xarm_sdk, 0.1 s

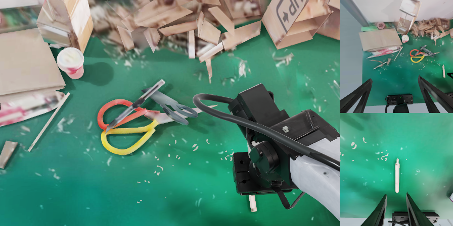R 201 -148 64, 2 0 -100, 1 -100 0, 36. L 270 267 314, 49 -2 -87, -1 -100 1, 92. Camera 53 14 803, 36 -3 -93, -7 -100 0
right.set_servo_cartesian([201.3, -148.2, 64.3, -180.0, -1.0, 0.6])
right.set_gripper_position(338)
left.set_servo_cartesian([270.5, 266.9, 313.6, 179.0, -29.5, 0.1])
left.set_gripper_position(850)

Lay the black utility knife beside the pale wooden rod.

right.set_servo_cartesian([219.1, -133.2, 81.9, -180.2, -1.3, 11.6])
right.set_gripper_position(343)
left.set_servo_cartesian([270.6, 266.9, 313.8, 179.0, -29.6, 0.1])
